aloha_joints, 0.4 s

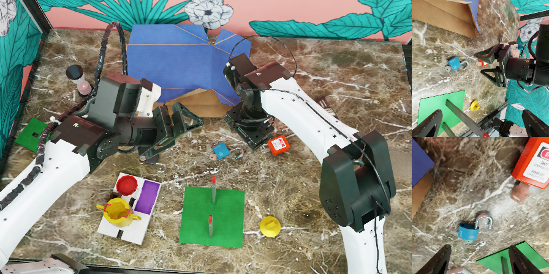R joints 33 128 109 -68 -7 79, 364 -48 76, -3 12 -99, -73 -68 -6, 64. L joints -22 81 61 -30 31 -51, 311 85 201, 32 -69 -65, 15 -64 75, 96. Camera -3 3 873, 41 5 -91, 6 -100 -2
[-0.386, 1.409, 1.065, -0.519, 0.545, -0.882, 1.00, 0.574, 2.237, 1.905, -1.195, -0.115, 1.387, 0.67]

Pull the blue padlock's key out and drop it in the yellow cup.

[-0.398, 1.426, 1.096, -0.546, 0.574, -0.986, 1.00, 0.587, 2.387, 2.142, -1.341, -0.269, 1.582, 0.66]
